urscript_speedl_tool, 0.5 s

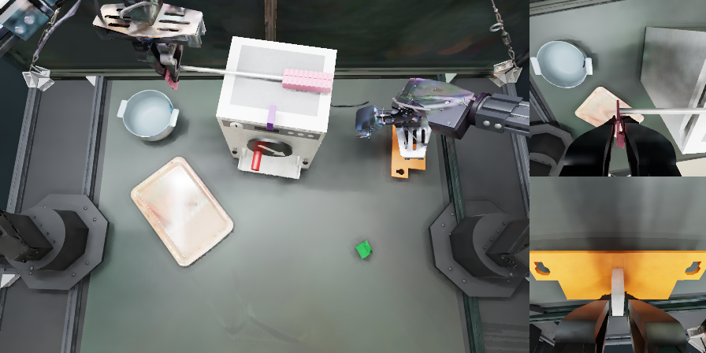R 335 656 234, 43 90 -3, 11 -2 99, 11. L -164 455 276, 4 98 -21, 99 -7 -15, 2. Camera 703, -1 98 22, 100 1 0

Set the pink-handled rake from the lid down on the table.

speedl(in_tool([0.016, -0.001, 0.023, 0.00, 0.01, 0.00]), a=5) # right
rq_move(255) # right
speedl(in_tool([-0.001, 0.000, 0.000, 0.00, 0.00, 0.00]), a=5) # left
rq_move(255) # left
